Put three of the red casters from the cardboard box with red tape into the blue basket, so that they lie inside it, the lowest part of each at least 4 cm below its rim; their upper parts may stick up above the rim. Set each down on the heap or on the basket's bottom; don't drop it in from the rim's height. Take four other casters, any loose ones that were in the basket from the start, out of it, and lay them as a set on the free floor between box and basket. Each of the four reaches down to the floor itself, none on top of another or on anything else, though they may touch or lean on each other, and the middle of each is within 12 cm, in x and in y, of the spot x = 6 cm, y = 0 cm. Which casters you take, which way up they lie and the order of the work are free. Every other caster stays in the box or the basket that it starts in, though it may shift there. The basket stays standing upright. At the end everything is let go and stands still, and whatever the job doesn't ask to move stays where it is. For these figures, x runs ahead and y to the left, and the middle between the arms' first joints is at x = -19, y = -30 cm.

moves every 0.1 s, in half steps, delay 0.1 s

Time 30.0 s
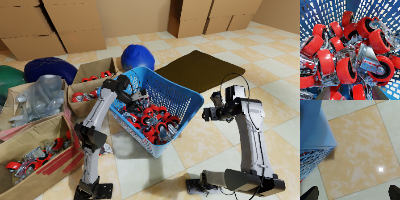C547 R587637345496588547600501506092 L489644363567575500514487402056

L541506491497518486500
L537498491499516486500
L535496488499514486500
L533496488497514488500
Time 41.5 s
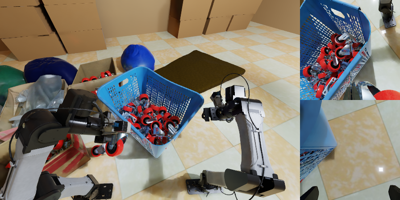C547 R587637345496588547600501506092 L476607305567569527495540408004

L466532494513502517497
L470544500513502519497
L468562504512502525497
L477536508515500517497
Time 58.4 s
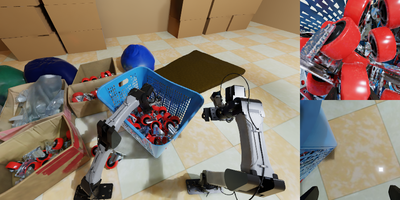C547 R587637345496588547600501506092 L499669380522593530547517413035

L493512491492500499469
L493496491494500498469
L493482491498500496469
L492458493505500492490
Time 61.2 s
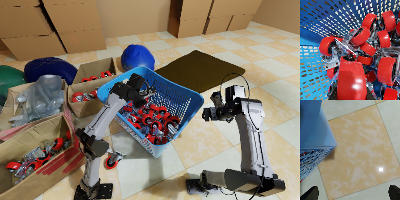C547 R587637345496588547600501506092 L490637374526581552546536419031

L444336464544498495490
L454354471541498493490
L441336458545498493490
L450362464539498493490
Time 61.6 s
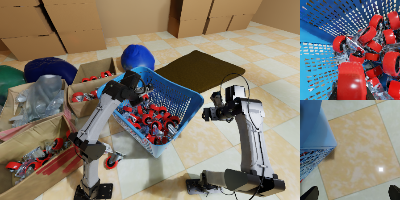C547 R587637345496588547600501506092 L485626372525576560545545423031

L437344454544498495490
L448368462538498495490
L431354449542498497490
L441376458536496495490
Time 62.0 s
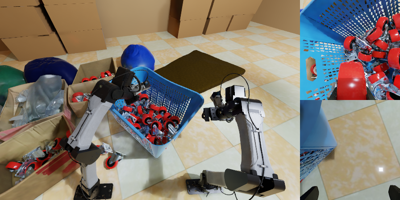C547 R587637345496588547600501506092 L480615368525570567544553428031

L426360445540496497490
L437378454536496495490
L427386449534494496490
L416394444532492498490
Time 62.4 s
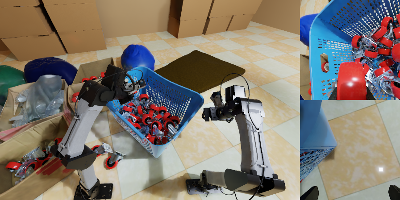C547 R587637345496588547600501506092 L475606362524564573543560433031

L404402439530492502490
L419420450526492502490
L419444452520492505490
L415466450516490507490
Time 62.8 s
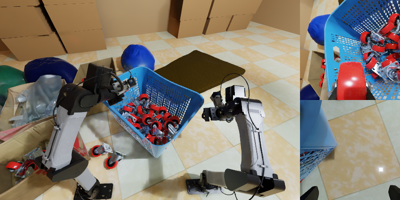C547 R587637345496588547600501506092 L465597355522558578543566439031

L405474447513490509490
L423464457516492505490
L429468459516492505490
L431490459510492507490
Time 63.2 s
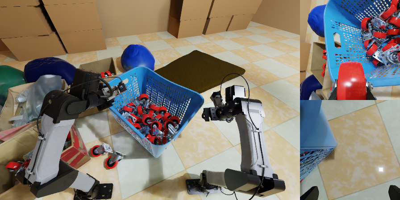C547 R587637345496588547600501506092 L454600349515561578541568439031

L423508459505492508490
L442492468510494505490
L450496470510496503490
L452508473508498503490
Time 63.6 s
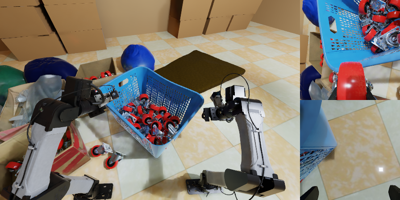C547 R587637345496588547600501506092 L444606345507565576540568438031

L442528470502494506490
L458510475506498504490
L465510480506498502490
L463518483506498502490
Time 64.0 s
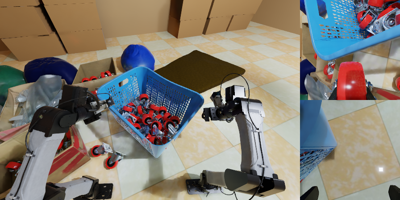C547 R587637345496588547600501506092 L436616341502569572540565436031

L457534481504496504490
L467516484506498504490
L469516486506498504490
L467522490506498504490
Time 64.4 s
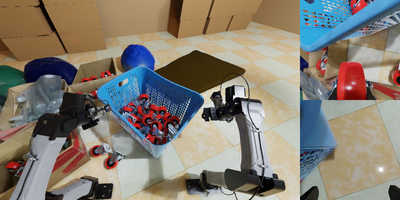C547 R587637345496588547600501506092 L430626339498574568540563433031

L461538487504496506490
L470520492506498504490
L474520496506498506490
L472524500506496506490
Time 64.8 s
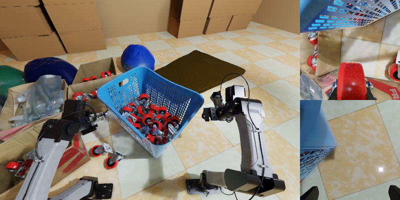C547 R587637345496588547600501506092 L425637338494577563540560431031

L466540498502494506490
L472524498504496506490
L476522506504494506490
L477526516505494508490
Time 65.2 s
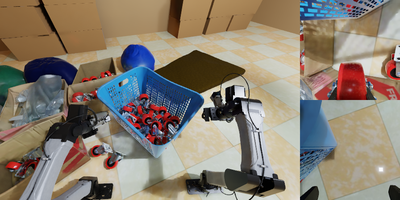C547 R587637345496588547600501506092 L422648337490581558539556427031

L471542518501490510490
L471528512501490510490
L470528522499488512490
L471532536499488512490
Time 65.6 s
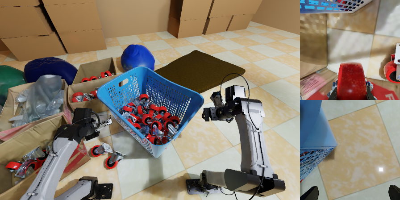C547 R587637345496588547600501506092 L420658338487583554539554426031

L471548542497486514490
L476534528497486512490
L480532529499486512490
L481532537501486512490
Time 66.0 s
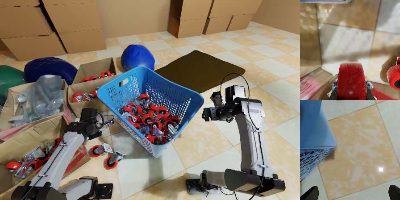C547 R587637345496588547600501506092 L418669343481586547539551423031

L485546545499486514490
L486536531499486512490
L488534521501488508490
L489530517506490506490
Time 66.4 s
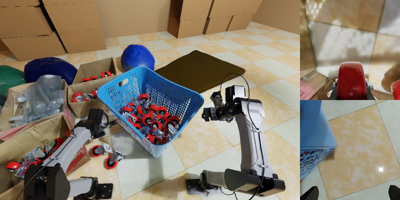C547 R587637345496588547600501506092 L417680347476587542540549422031

L491534517506492504490
L491532511504492504490
L491514511506494504490
L491504513508494505490
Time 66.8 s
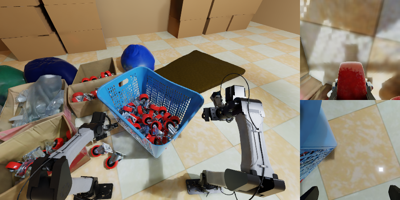C547 R587637345496588547600501506092 L417689347475588540541547422031

L491500515508494505490
L491502515508494505490
L491504511506496502490
L493508508
